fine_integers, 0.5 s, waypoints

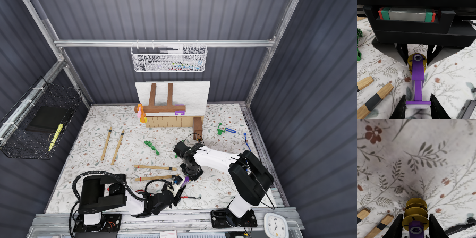R 197 -123 38, 2 1 -100, -73 -68 -2, 32. L 151 -75 32, 63 -65 -43, -72 -69 0, 29. Camera -131 -53 891, 64 -2 -77, -2 -100 0
19699,-12267,3808,-28681,12455,-323,3192,15108,-7531,3153,21602,-9233,13744,2857

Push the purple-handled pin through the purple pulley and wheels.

19633,-12309,4276,-28667,12449,-333,4794,15102,-7499,3096,21625,-9239,13738,2708
